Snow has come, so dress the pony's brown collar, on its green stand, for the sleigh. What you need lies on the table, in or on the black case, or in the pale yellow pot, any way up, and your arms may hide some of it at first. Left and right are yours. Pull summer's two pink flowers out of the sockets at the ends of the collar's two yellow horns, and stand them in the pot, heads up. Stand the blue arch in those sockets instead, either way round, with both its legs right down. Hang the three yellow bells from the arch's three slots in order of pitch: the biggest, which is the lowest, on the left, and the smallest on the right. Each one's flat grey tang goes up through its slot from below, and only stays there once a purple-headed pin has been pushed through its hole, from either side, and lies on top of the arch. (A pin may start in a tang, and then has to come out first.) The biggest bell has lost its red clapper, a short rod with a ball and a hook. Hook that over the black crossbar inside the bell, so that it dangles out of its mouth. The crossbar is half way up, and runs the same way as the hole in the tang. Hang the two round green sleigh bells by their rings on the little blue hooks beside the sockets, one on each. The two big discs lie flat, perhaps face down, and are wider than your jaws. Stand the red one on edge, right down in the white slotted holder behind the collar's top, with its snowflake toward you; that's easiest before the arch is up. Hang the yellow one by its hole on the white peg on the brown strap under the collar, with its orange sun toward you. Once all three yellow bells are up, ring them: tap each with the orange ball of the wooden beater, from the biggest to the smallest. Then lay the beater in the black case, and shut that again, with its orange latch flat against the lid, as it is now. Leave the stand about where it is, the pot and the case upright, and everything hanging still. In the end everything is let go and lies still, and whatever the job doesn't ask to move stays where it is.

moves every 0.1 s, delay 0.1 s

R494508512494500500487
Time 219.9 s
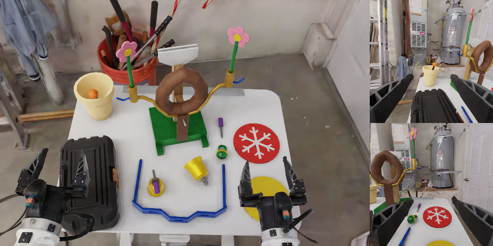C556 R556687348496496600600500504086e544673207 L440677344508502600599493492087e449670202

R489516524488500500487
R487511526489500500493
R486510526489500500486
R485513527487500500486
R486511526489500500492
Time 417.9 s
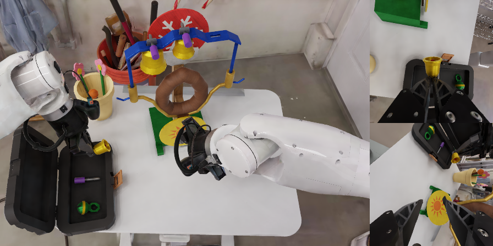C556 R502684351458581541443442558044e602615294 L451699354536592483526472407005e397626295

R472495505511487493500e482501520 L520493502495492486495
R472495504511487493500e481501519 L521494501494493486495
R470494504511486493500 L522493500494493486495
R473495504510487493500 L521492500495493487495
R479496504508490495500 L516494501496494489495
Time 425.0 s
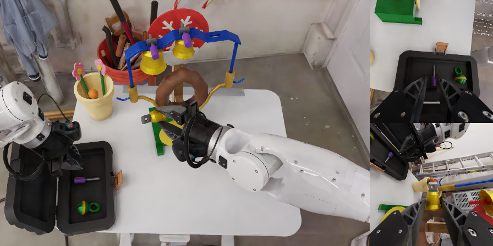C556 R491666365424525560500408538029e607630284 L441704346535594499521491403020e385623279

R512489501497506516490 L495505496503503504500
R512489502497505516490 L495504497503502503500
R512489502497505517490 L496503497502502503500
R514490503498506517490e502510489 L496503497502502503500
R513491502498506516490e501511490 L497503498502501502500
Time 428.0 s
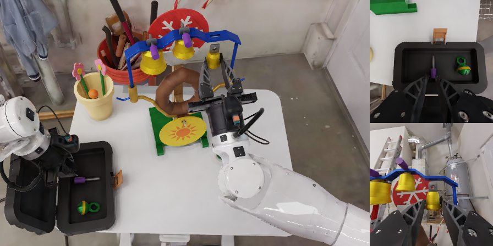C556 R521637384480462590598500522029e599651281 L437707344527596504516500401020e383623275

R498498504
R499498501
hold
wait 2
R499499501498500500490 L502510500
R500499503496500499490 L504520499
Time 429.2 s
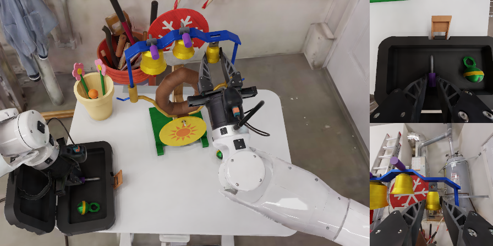C556 R521635386480465591598500522029e599649282 L439717343527596504516500401020e384626277

R500489500 L501499501500500500479
R500489500 L501489501500500500487
R500491500 L500481501500500500487
R499493500 L500480503501500500487
R499497500 L500488502
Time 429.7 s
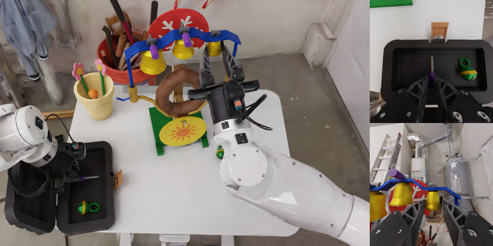C556 R521630386480465591598500522029e600648282 L439712343527596504516499401014e384624277

L501490501
L500489501
L500489502
L500490502
L501491502
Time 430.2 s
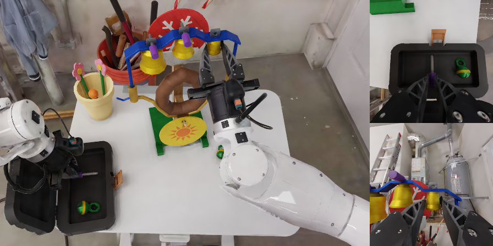C556 R521630386480465591598500522029e600648282 L439708343527596504516499401014e383623276

L501491502
L500491501
L500493502
L500496502
L500498501
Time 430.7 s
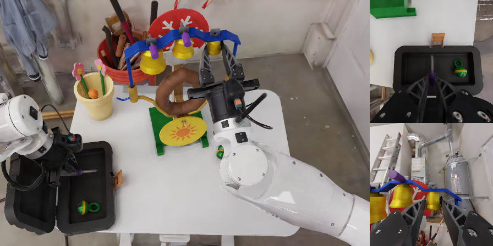C556 R521630386480465591598500522029e600648282 L439705343527596504516499401014e383622275

L500498501
L500498501
L500498501
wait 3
L512489499500494494490
L524478497500489488490
L527475496500487486490
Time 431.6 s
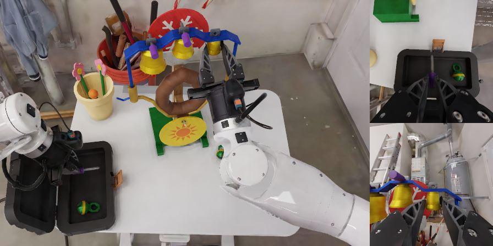C556 R521630386480465591598500522029e600648282 L444700343535593507524498403014e382622273

L527476495500487486490
L527476495500487486490
L528475495500487487490
L528474497499487487490
L528472499499487487490
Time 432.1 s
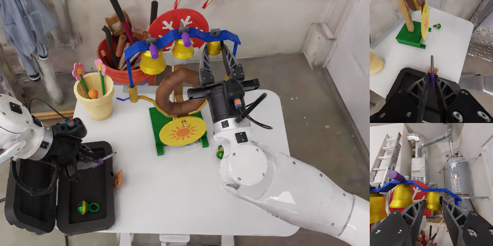C556 R521630386480465591598500522029e600648282 L459686342555582518547488412014e379621266

L526472501499487487490
L526471502498487487490
L526469505497486488490
L526467507497486489490
L526466508497487489490
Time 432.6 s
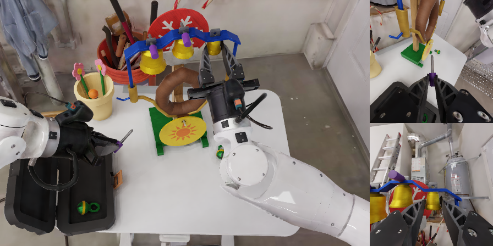C556 R521630386480465591598500522029e600648282 L472670345565568532564472429014e379621265

L527463510498487488490
L527463511497486488490
L526464510496486489490
L526465510496487491490
L526466511496487492490e512508525
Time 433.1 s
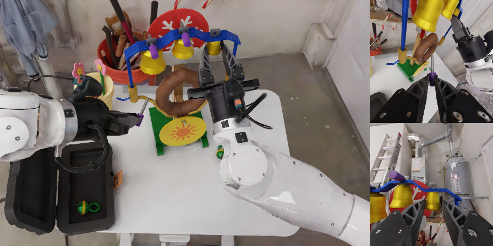C556 R521630386480465591598500522029e600648282 L485651351568557546573454450014e382622272

L527468511495487494490e517508532
L527471510493487496490
L527471510492487498490
L527472511491487500490
L527474512489488503490
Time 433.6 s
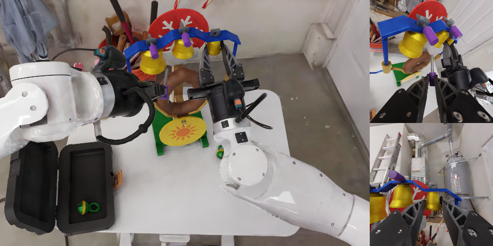C556 R521630386480465591598500522029e600648282 L499636357558560554579444477014e394620291

L527476512488488505490
L526478513487488506490
L526480512487488506490
L526479514487487506490
L526480513486488507490
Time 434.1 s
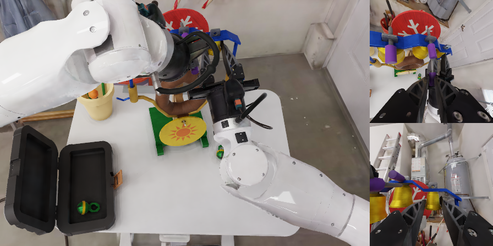C556 R521630386480465591598500522029e600648282 L514624363540578549586450508014e417609310

L514488509492492504490
L502497505498497501490
L497503501
L499502500
L499502500
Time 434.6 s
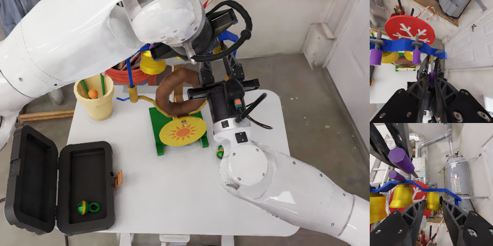C556 R521630386480465591598500522029e600648282 L517621365534582545587454517014e429602314

L499502500
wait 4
L508504501
L514507503
L514507503
L510505503
L509504503e504494500
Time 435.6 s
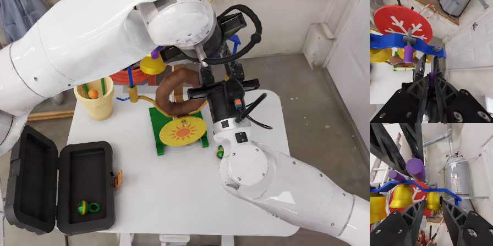C556 R521630386480465591598500522029e600648282 L522624366534583545587455517014e432602315

L508504503e503494499
L506501503
L505501502
L502500505
L501500507
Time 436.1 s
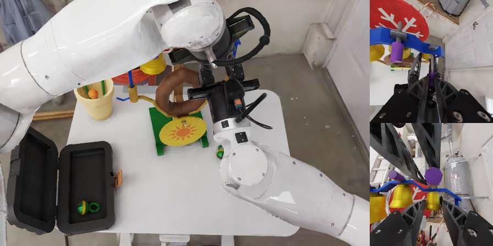C556 R521630386480465591598500522029e600648282 L524625367534583545587455517014e434601315

L500500507
L500500504
L501499501
L501499500
hold
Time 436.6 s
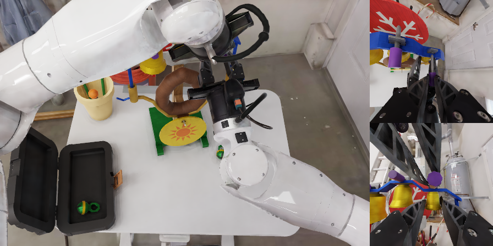C556 R521630386480465591598500522029e600648282 L524625369534583545587455517014e434601315

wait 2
L500499502501499500490
L500499504
L500500504
L499500505
L499500505
L499500505
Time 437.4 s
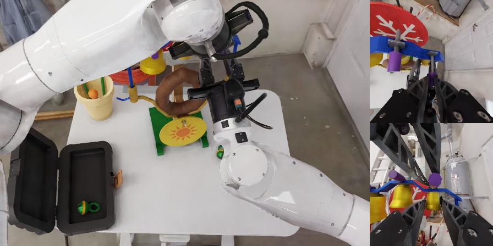C556 R521630386480465591598500522029e600648282 L524625371534582546587454518014e435601315

L499500508
L498500510
L498500508
L499500507
L499500508
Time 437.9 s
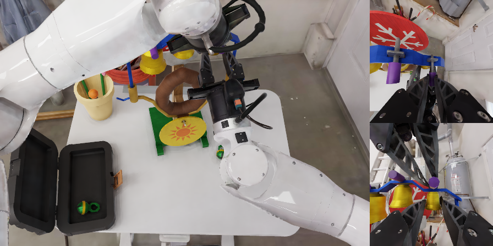C556 R521630386480465591598500522029e600648282 L523625374534582546587454517014e435601315

L498500508
L498500508
L499500505
L500500502
hold
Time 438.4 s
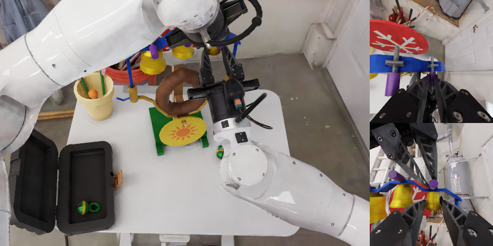C556 R521630386480465591598500522029e600648282 L523625377534582546587454517014e436601315

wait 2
R500501500 L500501501
R500503500 L500503501
R500502500500500500514 L500502500
R500501500500500500512
R500500500500500500509
hold
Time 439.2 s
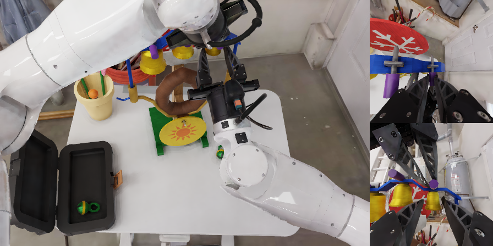C556 R521630386480465591598500522039e600648282 L523625377534582546587454517014e436601315

hold
hold
L499501500499500500514
L500501500499500500507
L500500501
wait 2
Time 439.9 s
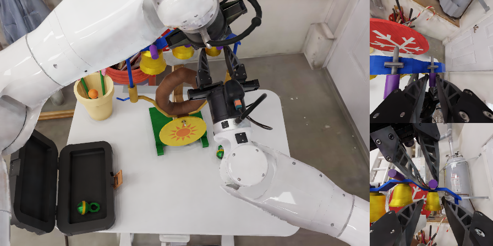C556 R521630386480465591598500522039e601648281 L523626378534582546587454518021e436600315

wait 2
R502505489 L496492495
R504509477 L493483491
R505513472 L492478490
R505512472 L492479490
R505523484493501501500 L492498491506503502500
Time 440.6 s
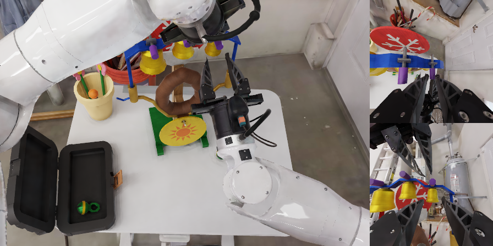C556 R523634376480465591598500522039e603648277 L520619373534583545587455518021e433599314

R504534495487502501500 L493515492512506504500
R503529499489502500500e499506493 L495522492509506504500
R503529499489503500500e499507493 L496522491509506504508
R504533500487503501500 L494523492511506504508
R503527499489502500500 L495522491509506504505
